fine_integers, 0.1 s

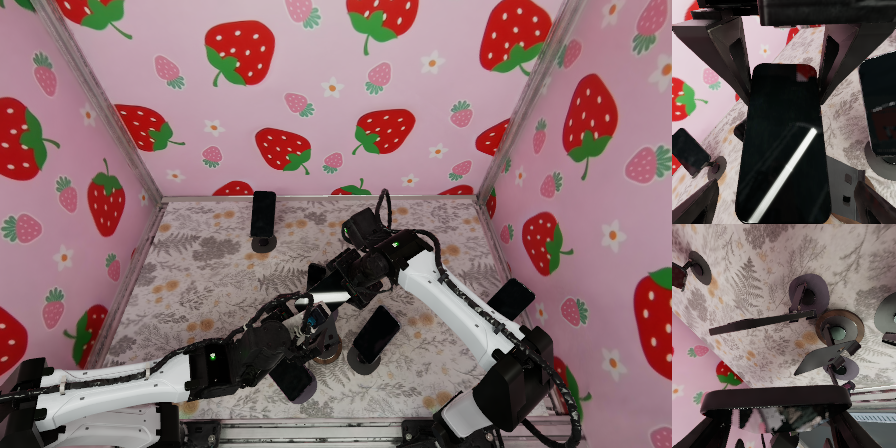R 265 -69 229, 19 45 -87, -65 -61 -46, 72. L 201 1 225, 75 -50 -42, -66 -59 -47, 96. Camera -120 -61 917, 64 0 -77, -1 -100 -1
26526,-6907,22919,-24354,9892,-22,7164,20146,119,22457,22193,-14190,16745,9560

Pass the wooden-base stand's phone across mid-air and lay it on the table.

26526,-6907,22919,-24368,9890,-26,2999,21904,-660,21130,22795,-14404,16548,9560
